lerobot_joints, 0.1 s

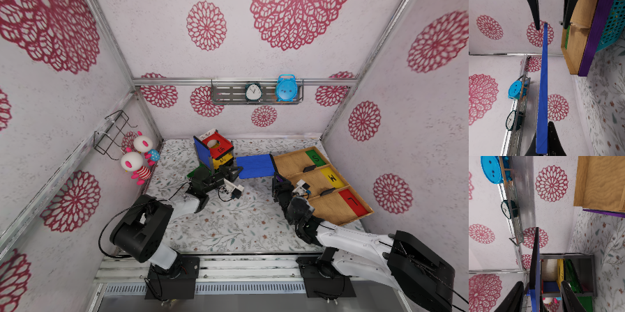R joints 46 70 20 47 34 92, 306 -121 211, 98 20 -3, -3 -3 -100, 41. L joints -26 94 37 57 34 88, 347 32 219, 50 -86 0, 0 0 -100, 6. Camera -61 61 800, 64 0 -77, -1 -100 0
{"right_j1.pos": 46.3, "right_j2.pos": 70.1, "right_j3.pos": 19.5, "right_j4.pos": 47.4, "right_j5.pos": 34.3, "right_j6.pos": 92.1, "right_grip.pos": 44, "left_j1.pos": -26.2, "left_j2.pos": 93.6, "left_j3.pos": 36.6, "left_j4.pos": 56.9, "left_j5.pos": 33.9, "left_j6.pos": 88.0, "left_grip.pos": 7}

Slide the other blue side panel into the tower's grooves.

{"right_j1.pos": 45.7, "right_j2.pos": 72.8, "right_j3.pos": 21.1, "right_j4.pos": 50.2, "right_j5.pos": 34.2, "right_j6.pos": 92.2, "right_grip.pos": 43, "left_j1.pos": -26.2, "left_j2.pos": 93.6, "left_j3.pos": 36.6, "left_j4.pos": 56.9, "left_j5.pos": 33.9, "left_j6.pos": 88.0, "left_grip.pos": 0}
